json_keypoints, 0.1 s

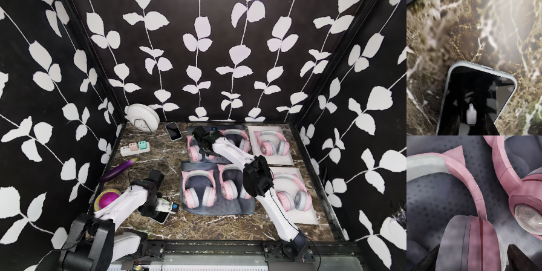R 474 -3 64, 48 -15 -86, -24 -97 4, 70. L 158 266 33, 0 1 -100, -99 13 0, 30. Camera -109 58 897, 64 -1 -77, 0 -100 2
{"right": {"points": [416.6, 15.6, 167.7, 485.4, 40.6, 62.5, 463.5, -46.3, 65.8]}, "left": {"points": [157.9, 263.9, 152.9, 133.3, 268.8, 32.9, 182.7, 262.3, 32.9]}}

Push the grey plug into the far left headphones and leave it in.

{"right": {"points": [415.5, 15.1, 157.3, 481.8, 37.0, 49.8, 459.3, -49.9, 55.9]}, "left": {"points": [157.8, 264.1, 147.4, 133.6, 268.8, 27.3, 182.8, 262.3, 27.4]}}
